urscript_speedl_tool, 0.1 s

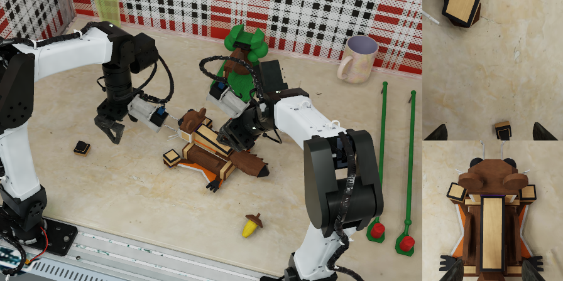R 42 821 707, -52 77 37, 57 -1 82, 54. L -200 846 739, -2 99 -10, -40 -10 -91, 82. Camera 952, 0 77 64, 100 0 0

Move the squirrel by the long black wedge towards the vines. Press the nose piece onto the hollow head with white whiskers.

speedl(in_tool([0.004, -0.001, -0.001, 0.00, 0.00, 0.00]), a=5) # right
rq_move(112) # right
speedl(in_tool([-0.111, 0.072, 0.120, 0.08, -1.21, -0.36]), a=5) # left
rq_move(31) # left
